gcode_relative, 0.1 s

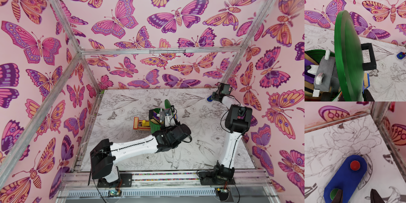R 594 -480 57, 66 -24 -71, -34 -94 0, 35. L 277 -37 246, 93 -11 -35, -2 -96 27, 20. Camera -105 73 888, 62 0 -78, -2 -100 -1

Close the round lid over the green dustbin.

T1 G91 G1 X0.0 Y0.0 Z0.0 A0.0 B0.0 C0.0 S34.4
T2 G91 G1 X-0.2 Y4.5 Z-1.4 A-3.0 B-0.1 C0.1 S19.2
